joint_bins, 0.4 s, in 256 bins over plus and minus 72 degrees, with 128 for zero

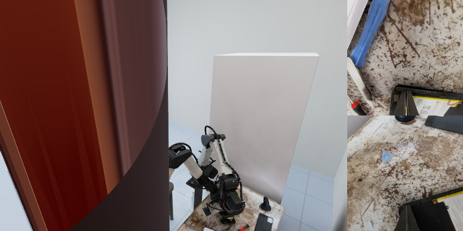R joints 71 114 54 10 27 31, 220 167 23, 62 39 -68, 51 -86 -3, 0. L joints -34 110 69 -49 1 91, 272 40 21, -2 -1 -100, -82 58 1, 2. Camera 530 -649 874, -62 70 -36, 75 66 0

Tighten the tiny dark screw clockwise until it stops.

128 128 128 128 128 128 0 129 128 128 128 129 133 0
